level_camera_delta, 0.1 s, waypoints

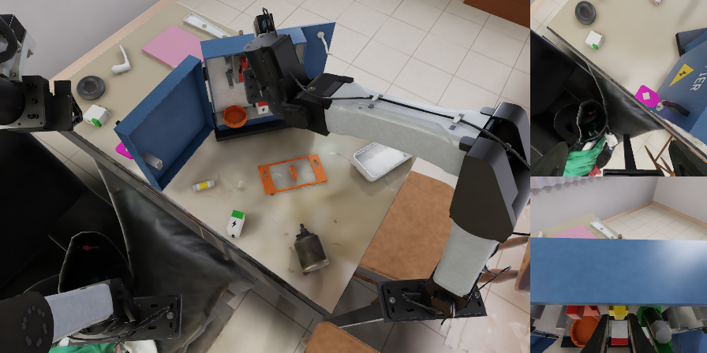R 3 480 506, -21 46 87, 97 -3 25, 19. L -325 389 305, -5 89 46, 100 1 8, 92. Camera 693, 2 88 47, 100 -2 0

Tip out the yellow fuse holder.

R499488507502501504500 L500500500500500500500
